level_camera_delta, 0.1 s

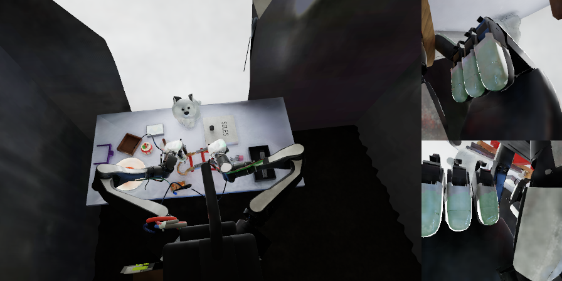R 21 1160 517, -33 94 -6, 22 1 -98, 20, tips 30 89 68, 35 45 74, 15 70 -3, 30 67 -19, 44 66 -31. L -151 1216 570, 51 86 6, -21 6 98, 11, tips 9 -91 84, 7 -54 87, 16 -80 19, 36 -79 13, 54 -79 7. Camera 1281, -1 88 48, 100 1 0

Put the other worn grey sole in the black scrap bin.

R539493509500504497480t500500500 L497500502501499502489t500500500
